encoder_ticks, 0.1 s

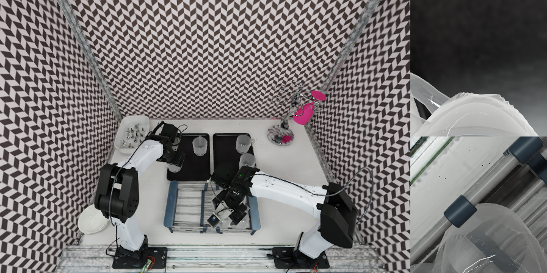R joints 57 94 71 -61 -17 -77, 128 -19 106, -21 23 -95, 71 70 2, 76. L joints -15 103 77 -46 0 1, 388 206 91, 28 -8 -96, -26 -96 0, 73. Camera -112 52 887, 63 0 -78, 0 -100 0
2692,3122,2857,1350,1858,1170,76,1879,3221,2921,1528,2048,2056,73

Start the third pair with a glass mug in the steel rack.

2692,3015,2878,1343,1836,1171,75,1876,3204,3098,1307,2086,2004,33
